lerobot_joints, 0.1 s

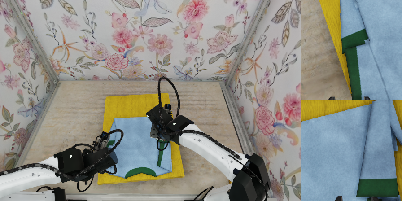R joints 42 81 68 -49 14 48, 280 -107 165, 49 12 -86, -10 -98 -19, 28. L joints -66 64 51 -61 -36 -41, 174 146 154, 63 2 -78, -26 -93 -24, 28. Camera -133 -64 877, 64 0 -77, 0 -100 0
{"right_j1.pos": 42.5, "right_j2.pos": 81.1, "right_j3.pos": 67.6, "right_j4.pos": -49.3, "right_j5.pos": 14.4, "right_j6.pos": 47.5, "right_grip.pos": 31, "left_j1.pos": -66.3, "left_j2.pos": 63.6, "left_j3.pos": 51.4, "left_j4.pos": -61.5, "left_j5.pos": -35.5, "left_j6.pos": -41.2, "left_grip.pos": 31}

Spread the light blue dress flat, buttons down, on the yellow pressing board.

{"right_j1.pos": 41.0, "right_j2.pos": 83.8, "right_j3.pos": 70.3, "right_j4.pos": -53.8, "right_j5.pos": 12.2, "right_j6.pos": 51.8, "right_grip.pos": 29, "left_j1.pos": -63.9, "left_j2.pos": 64.8, "left_j3.pos": 51.7, "left_j4.pos": -62.8, "left_j5.pos": -33.7, "left_j6.pos": -43.1, "left_grip.pos": 30}
